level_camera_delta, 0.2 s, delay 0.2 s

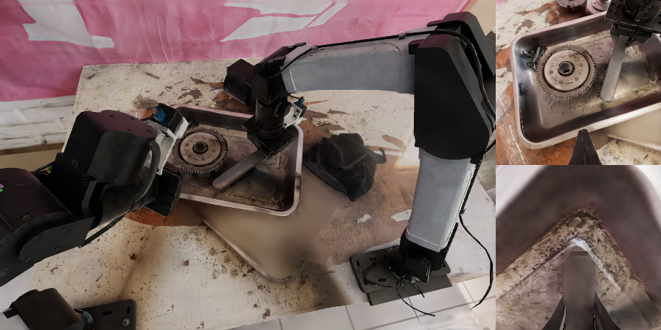R 85 512 364, 8 99 6, 67 -1 -74, 25. L -97 397 228, 30 71 64, 90 1 -43, 0. Camera 541, 7 84 53, 100 -8 0

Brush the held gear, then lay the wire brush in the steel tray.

R500500500500500500524 L500501500500500500540
